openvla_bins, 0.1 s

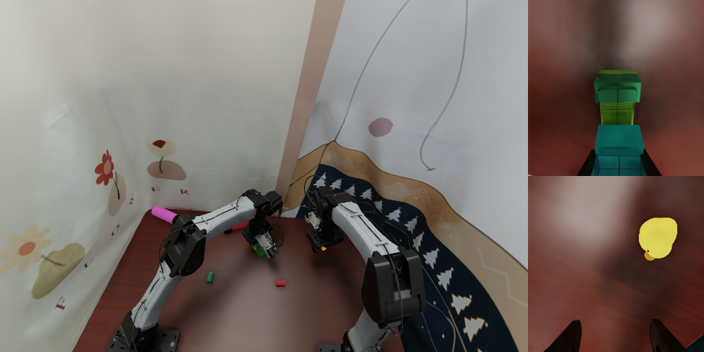R 201 248 803, 0 70 71, 92 -28 28, 55. L -26 252 886, -2 70 72, -81 41 -41, 30. Camera 865, 1 -70 -72

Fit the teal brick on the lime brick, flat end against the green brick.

128 128 128 128 128 128 154 128 128 129 128 128 128 49
